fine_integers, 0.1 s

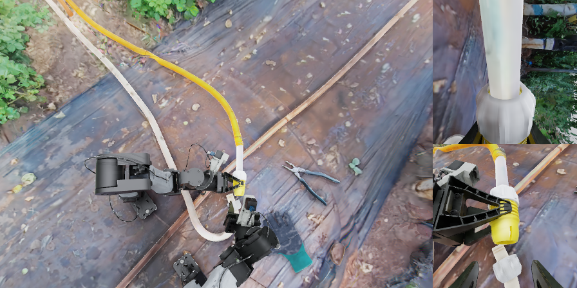R 271 -84 110, 47 65 -59, 71 -68 -18, 59. L 316 -25 95, 76 -61 -23, 15 -18 97, 42. Camera 179 -75 1002, 18 22 -96, 79 -62 0
27073,-8399,11025,-22726,-8546,-10273,5879,31592,-2468,9535,16928,7677,6664,4176

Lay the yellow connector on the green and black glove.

27488,-8142,11837,-22592,-8494,-10432,5998,31600,-2457,9535,16928,7680,6667,2794
